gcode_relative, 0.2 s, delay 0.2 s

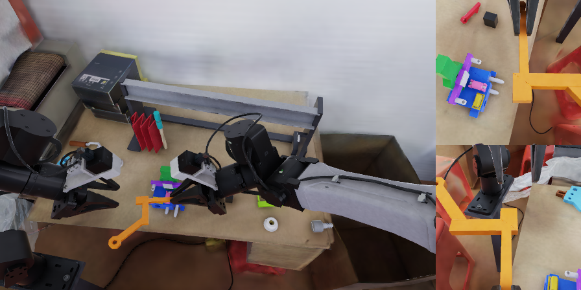R 161 81 174, -31 88 -35, 95 32 -2, 8. L 135 198 199, 23 -64 -73, -94 -33 0, 33. Camera -49 -39 673, 57 10 -81, 17 -99 0

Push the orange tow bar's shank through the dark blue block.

T1 G91 G1 X-0.7 Y0.1 Z-0.9 A-0.2 B0.1 C0.1 S0.0
T2 G91 G1 X0.0 Y0.0 Z0.0 A0.0 B0.0 C0.0 S33.0
